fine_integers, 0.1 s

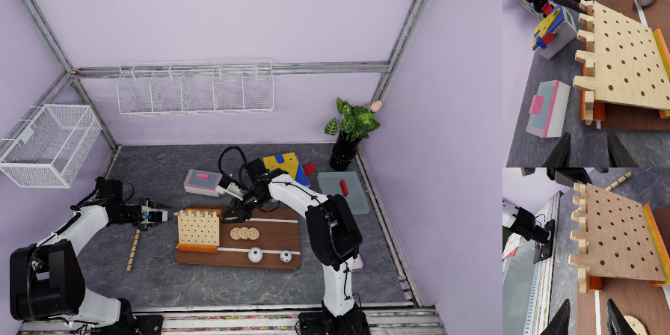R 289 22 132, -28 82 -50, 82 -7 -57, 35. L 316 210 127, 31 -79 -52, -82 5 -57, 34. Camera -118 -63 881, 64 -1 -77, -2 -100 -1
28934,2176,13180,-17571,-11774,-3101,3479,31564,20950,12665,14690,-20970,13924,3416

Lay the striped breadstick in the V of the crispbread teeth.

28800,798,18135,-17625,-11884,-3180,3395,30782,22681,13836,14423,-20862,13890,3518
